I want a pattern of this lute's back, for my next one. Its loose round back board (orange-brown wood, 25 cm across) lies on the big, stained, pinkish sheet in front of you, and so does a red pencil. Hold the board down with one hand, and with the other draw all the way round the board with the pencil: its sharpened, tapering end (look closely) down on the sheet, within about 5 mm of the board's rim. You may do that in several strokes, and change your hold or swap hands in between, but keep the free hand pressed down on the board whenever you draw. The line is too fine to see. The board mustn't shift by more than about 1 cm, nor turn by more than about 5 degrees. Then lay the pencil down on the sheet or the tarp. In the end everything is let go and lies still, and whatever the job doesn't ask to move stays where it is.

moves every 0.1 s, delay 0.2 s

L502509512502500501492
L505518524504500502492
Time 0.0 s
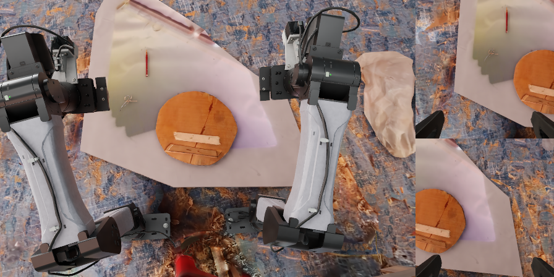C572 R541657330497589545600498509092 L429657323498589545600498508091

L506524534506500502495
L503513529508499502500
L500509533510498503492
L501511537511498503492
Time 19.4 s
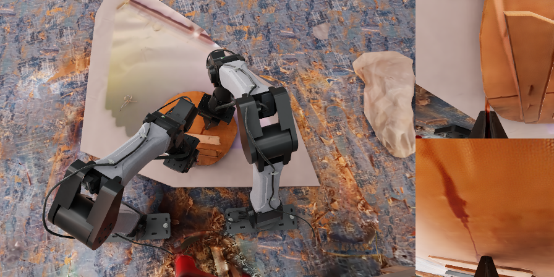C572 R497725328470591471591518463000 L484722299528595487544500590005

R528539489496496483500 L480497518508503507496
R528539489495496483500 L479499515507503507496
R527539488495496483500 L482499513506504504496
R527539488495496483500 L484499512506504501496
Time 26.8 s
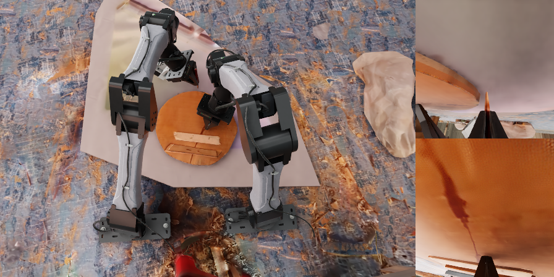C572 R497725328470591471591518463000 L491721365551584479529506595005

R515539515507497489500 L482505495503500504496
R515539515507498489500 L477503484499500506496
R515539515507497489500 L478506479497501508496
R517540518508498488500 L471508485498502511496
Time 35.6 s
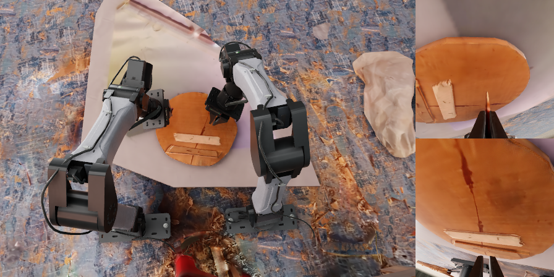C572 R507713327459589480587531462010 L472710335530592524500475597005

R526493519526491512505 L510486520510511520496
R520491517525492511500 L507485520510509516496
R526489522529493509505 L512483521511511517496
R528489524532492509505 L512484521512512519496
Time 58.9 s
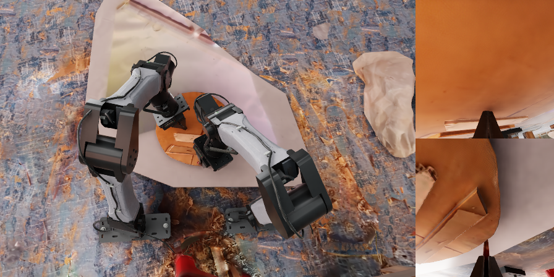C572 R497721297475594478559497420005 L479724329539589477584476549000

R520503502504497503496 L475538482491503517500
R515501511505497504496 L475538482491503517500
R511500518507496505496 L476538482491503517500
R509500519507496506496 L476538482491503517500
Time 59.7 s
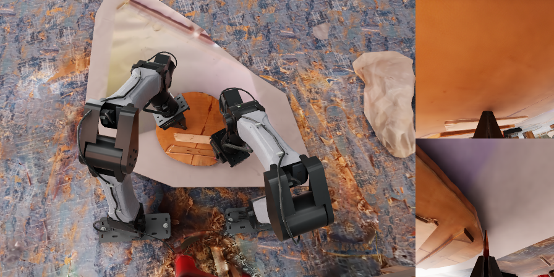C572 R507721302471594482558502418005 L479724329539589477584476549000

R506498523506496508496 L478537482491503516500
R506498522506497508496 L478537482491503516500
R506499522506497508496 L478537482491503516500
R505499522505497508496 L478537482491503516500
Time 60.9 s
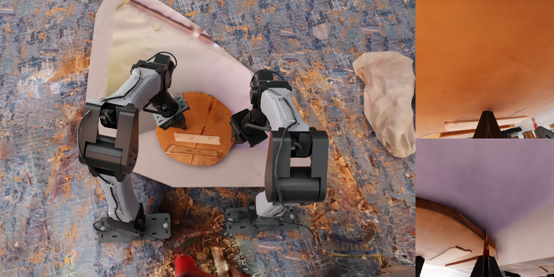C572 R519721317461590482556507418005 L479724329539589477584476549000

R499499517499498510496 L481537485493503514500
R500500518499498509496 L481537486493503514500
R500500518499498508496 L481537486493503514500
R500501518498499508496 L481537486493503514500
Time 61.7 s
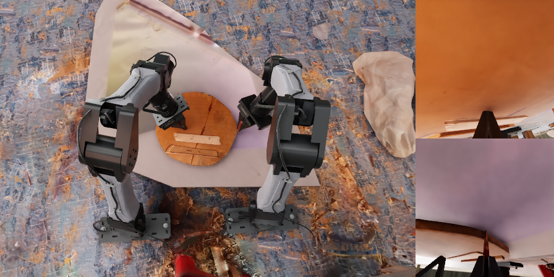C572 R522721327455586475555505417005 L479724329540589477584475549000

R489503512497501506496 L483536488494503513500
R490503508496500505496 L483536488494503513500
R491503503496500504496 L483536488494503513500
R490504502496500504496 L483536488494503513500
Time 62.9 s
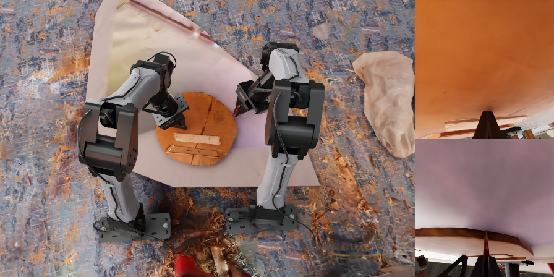C572 R520721337451583475554507416005 L479724329540589477583475549000

R494505498497501502496 L483536489495503513500
R495505497498501502496 L483536489494503514500
R495505497 L483536489494503514500
R495505497 L483536489495503514500
R495505497 L483537488494503514500
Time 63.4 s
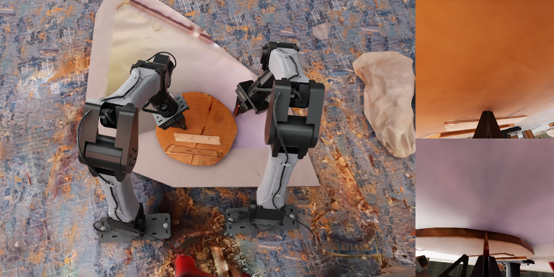C572 R520721337450583475554506416005 L479724329540589477583475549000

R495505497 L483537488494503514500
R495505497 L483536489494503514500
R496491499492502502496 L484537497498502513500
R496477501486504502496 L484537504501502513500
R490475514488505503496 L484538504501502513500
R485476521491506503496 L484538506502502513500
R483481518493506503496 L483538505502502513500
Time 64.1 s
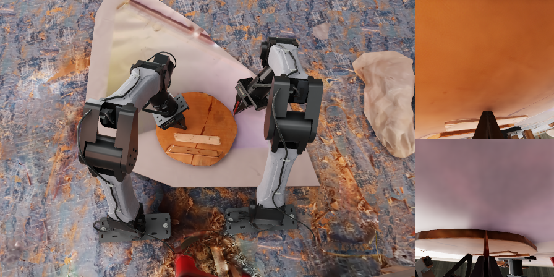C572 R519720342449581471552502414005 L479724329540589477583475549000

R479487519494506503496 L483538506502502514500
R476489520495507502496 L482538508503502514500
R478489519496506502496 L482539508503502514500
R473491518497506502496 L481539508503502514500
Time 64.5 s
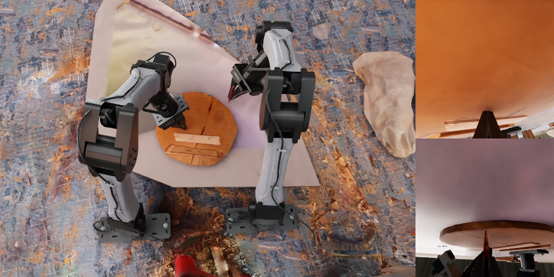C572 R513717353447581473548502412005 L479724329540589477583475549000

R470493518497506502496 L481539509503502515500
R471495516497506502496 L481539509504502515500
R466497515497505501496 L481539509504502515500
R463498513497505501496 L480539509504502515500
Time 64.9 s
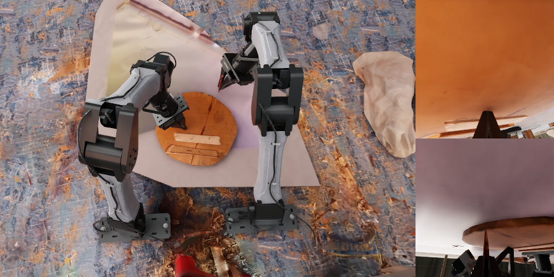C572 R505717360446581475545503411005 L479724329540589477583475549000

R466497512497505501496 L480539509504502515500
R464499507497504501496 L481539509504502515500
R462500505496504501496 L481539509504502515500
R466500504497504501496 L481539510504502515500
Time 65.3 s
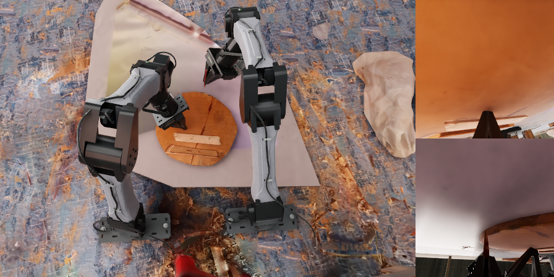C572 R494719364446580475543501410005 L479724329540589477583475549000

R464504500496503500496 L480539510504502515500
R464507495495503500496 L481539510504502515500
R466507496496502500496 L481539509504502515500
R486496501503501500496 L481539509504502515500
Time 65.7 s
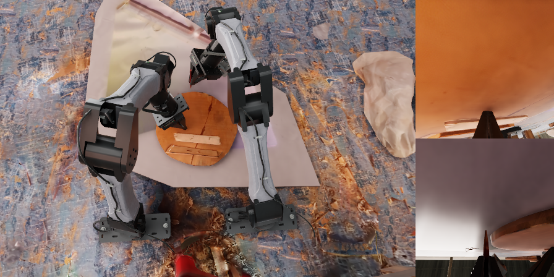C572 R481721363447580471543496410005 L479724329540589477583475549000

R507489506510500499496 L480539509503502515500
R521494494505500496496 L480539509504502515500
R526498483500500493496 L481539509504502515500
R525500481498499492496 L481539509504502515500
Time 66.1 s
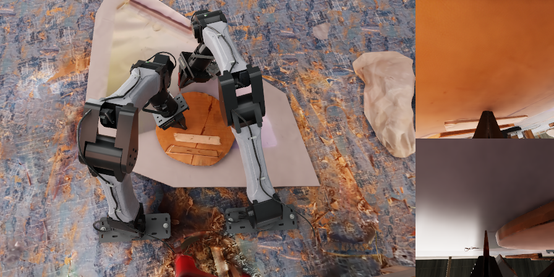C572 R478721360447579470543495410005 L479724329540589477583475549000

R529503487498498489496 L478540512505502516500
R536505487497498487496 L475540513505501517500
R541507488496498485496 L474540514506501518500
R542507487496499485496 L475541514506502518500
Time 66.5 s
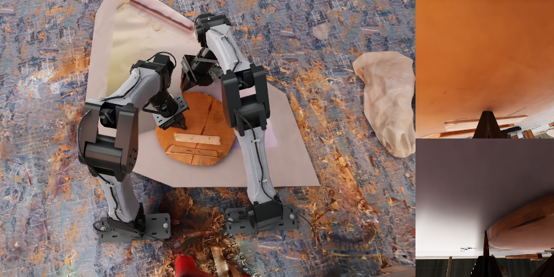C572 R478721359446579472543497410005 L479724329540589477583475549000

R544508487496498485496 L475541514506502518500
R542509487497498486496 L475540514506502518500
R540509487497497486496 L475541514506502518500
R537510486497497486496 L475541514506502518500
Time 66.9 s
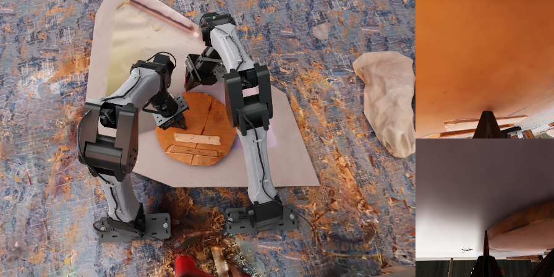C572 R483721360447580473541497409005 L479724329540589477583475549000

R536510485496497487496 L475541514506502518500
R537510485496496487496 L475541514506502518500
R538510484495497487496 L475541514506502518500
R538511484495497487496 L475541514506502518500
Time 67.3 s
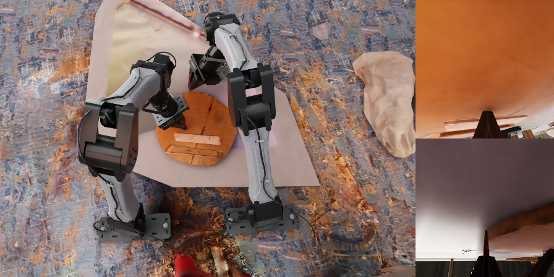C572 R485721360447581474542498409005 L479724329540589477583475549000

R535511483495497487496 L475541514506502518500
R532511483495497487496 L475540514506502518500
R529511483495497487496 L475541514506502518500
R528511483495497487496 L475541514506502518500
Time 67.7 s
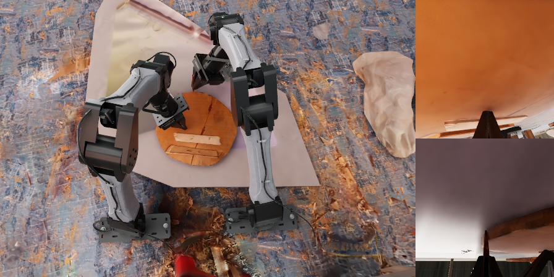C572 R487721360447581474541498409005 L479724329540589477583475549000

R528511483494497487496 L475541514506502518500
R529510483494497487496 L475541514506502518500
R528510483495497487496 L475541514506502518500
R528510483494497487496 L475540514506502518500
R527507486496500491496 L475541514506502518500
R525503490497504494496 L475541514506502518500
R530504489497507495496 L475541514506502518500
R533504489497508495496 L475541514506502518500
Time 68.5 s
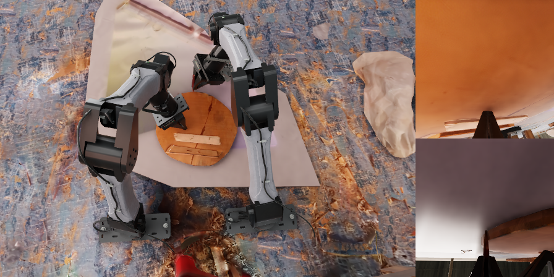C572 R488721360445580476540499408005 L479724329540589477583475549000

R534504487497509494496 L475541514506502518500
R533504486497509494496 L475541514506502518500
R531505483496509494496 L475541514506502518500
R531505481496509494496 L475541514506502518500
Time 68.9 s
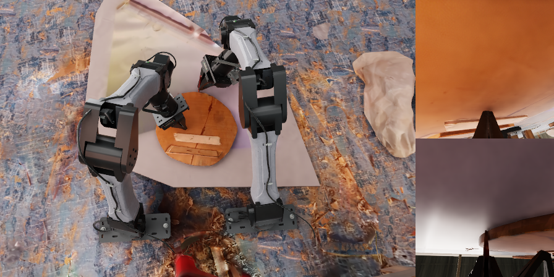C572 R493722360441578481533501405005 L479724329540589477583475549000

R531505479495509494496 L475541514506502518500
R530505477494509494496 L475541514506502518500
R529505476494509494496 L475541514506502518500
R527505475495508494496 L475541514506502518500
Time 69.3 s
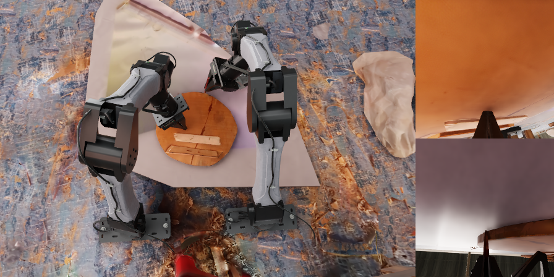C572 R498722358438577487524503403005 L479724329540589477583475549000

R526506474495508494496 L475541514506502518500
R525506473495508494496 L475541514506502518500
R524506472494509494496 L475541514506502518500
R524506470493509495496 L475541514506502518500
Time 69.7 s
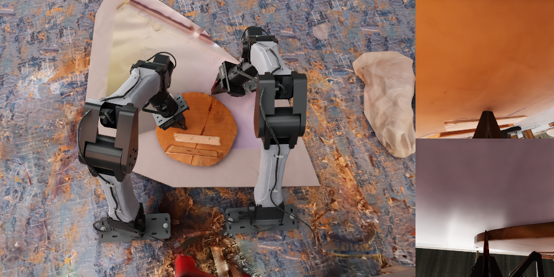C572 R503722356436576494515506401005 L479724329540589477583475549000

R523506469493509495496 L475541514506502518500
R521506469494508495496 L475541514506502518500
R520507469494508495496 L475541514506502518500
R519507470495508495496 L475541514506502518500
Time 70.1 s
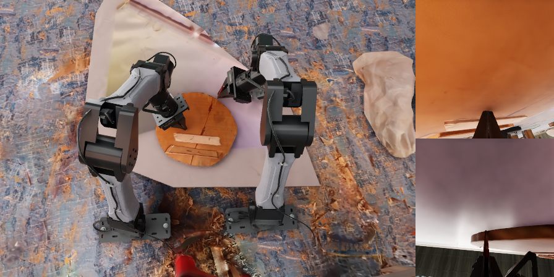C572 R509722351434576502505507400005 L479724329540589477583475549000

R519508469495508495496 L475541514506502518500
R520509468494508494496 L475541514506502518500
R521510468494509493496 L475541514506502518500
R522512468494509491496 L475541514506502518500
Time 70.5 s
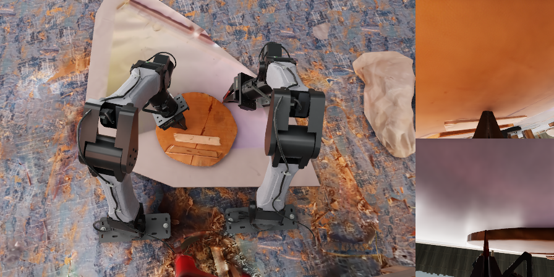C572 R512722347435575509498509400005 L479724329540589477583475549000

R521512467494509491496 L475541514506502518500
R520512467494509492496 L475541515506502518500
R518512466493509493496 L475541515506502518500
R516513464493509494496 L475541514506502518500
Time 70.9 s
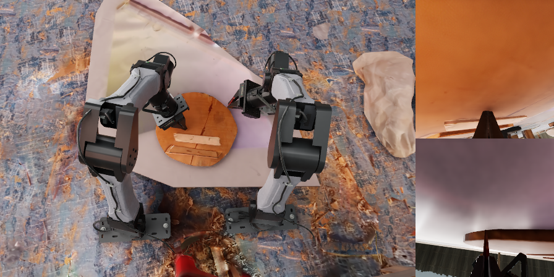C572 R516722343437576515490512401005 L479724329540589477583475549000

R514513463492509494496 L475541514506502518500
R513513462492509494496 L475541515506502518500
R513515460491510493496 L475541515506502518500
R514516460491510492496 L475541515506502518500
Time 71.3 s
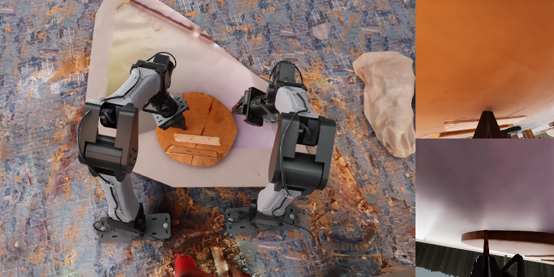C572 R518722338439576522482514403005 L479724329540589477583475549000

R513517458489507492496 L475541515506502518500
R512518457488504492496 L475541515506502518500
R510518457487502493496 L475541515506502518500
R509519457486501493496 L475541515506502518500
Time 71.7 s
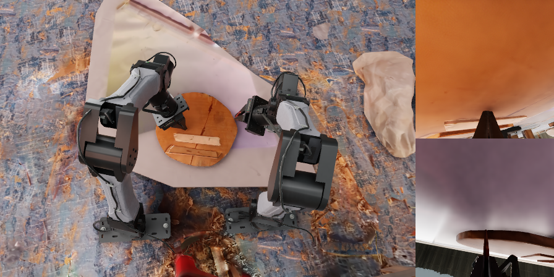C572 R520722333442577525478515404005 L479724329540589477583475549000

R508519458485501493496 L475540515506502518500
R507519457485500493496 L475541515506502518500
R507519455484500493496 L475541515506502518500
R508519454484500493496 L475541515506502518500
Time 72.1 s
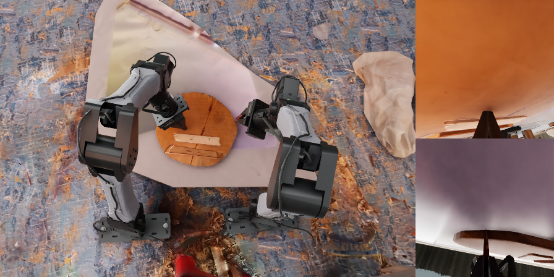C572 R520722331443578526477515404005 L479724329540589477583475549000

R508519453484499493496 L475541515506502518500
R507519453484499493496 L475541515506502518500
R506519454483499494496 L475541515506502518500
R506519456483499494496 L475541515506502518500
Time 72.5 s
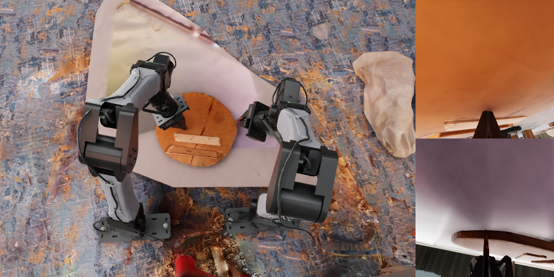C572 R521722329444579526477516404005 L479724329540589477583475549000

R505519458484499494496 L475540515506502518500
R505519458484499494496 L475540515506502518500
R505519459484499494496 L475541515506502518500
R506519459484499494496 L475541515506502518500
R506519459484499494496 L475541515506502518500
R506519459484499494496 L475541515506502518500
R507508470487499495496 L475540515506502518500
R509497480491500497496 L475541515506502518500
R509495482492500497496 L475541515506502518500
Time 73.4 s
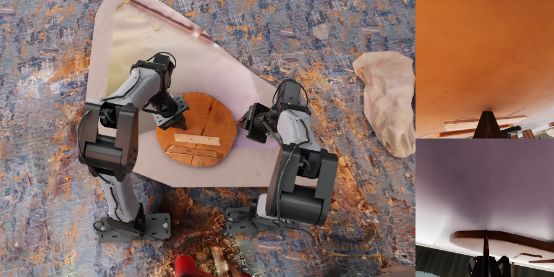C572 R521722329444579526477515404005 L479724329540589477583475549000

R509483497498499498496 L482531504502502514500
R509471513506499499496 L488522494497502510500
R512470515506498492496 L495509497499501506500
R514475508502496486496 L502496500501500501500
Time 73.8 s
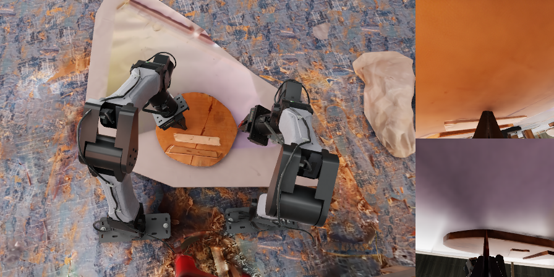C572 R522719327445581521477509403005 L479724329540589477583475549000

R511484498499496486496 L502495502
R515490492497496483496 L501481502501500501500
R519495488496495480496 L501466502
R518495490498496481496 L501464502502500500500
